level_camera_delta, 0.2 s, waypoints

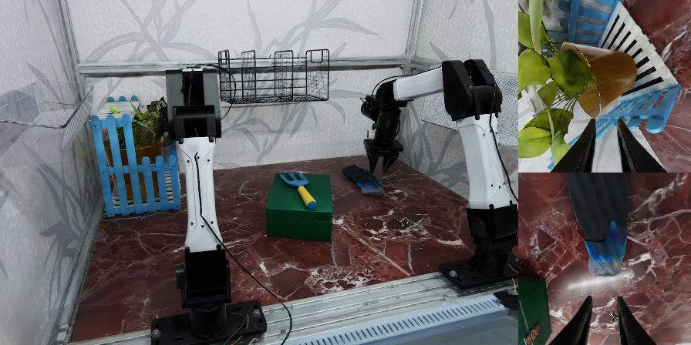R 373 434 1009, 0 99 11, 100 0 1, 31. L -274 318 956, -66 68 32, 56 73 -39, 31. Camera 530, 0 40 91, 100 0 0

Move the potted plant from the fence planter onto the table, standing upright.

R500501500499500500499 L492505505499500499499
